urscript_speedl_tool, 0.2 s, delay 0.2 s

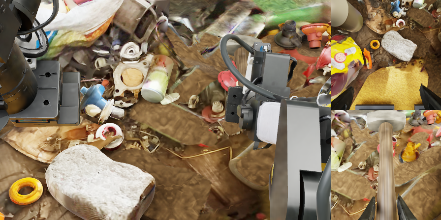R 197 582 653, 5 57 82, 100 0 -7, 30. L -145 387 391, -2 88 48, 100 -1 7, 92. Camera 735, 4 69 73, 100 -6 0

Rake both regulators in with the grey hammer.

speedl(in_tool([-0.089, -0.076, -0.076, 0.10, -0.04, -0.07]), a=5) # right
rq_move(255) # right
speedl(in_tool([0.000, 0.000, 0.000, 0.00, 0.00, 0.00]), a=5) # left
rq_move(0) # left
